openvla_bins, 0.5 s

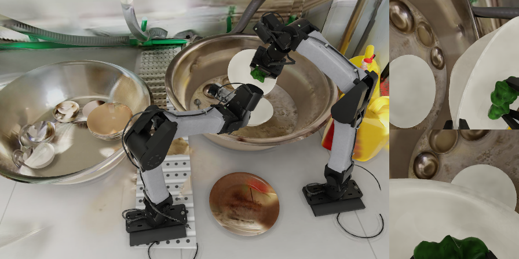R 233 -208 1047, -14 22 97, 89 45 3, 53. L 166 -122 1027, 18 -48 86, 38 -77 -51, 7. Camera 944, 0 -66 -75

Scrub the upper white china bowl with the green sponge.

126 112 82 130 91 139 138 118 137 114 134 154 128 0
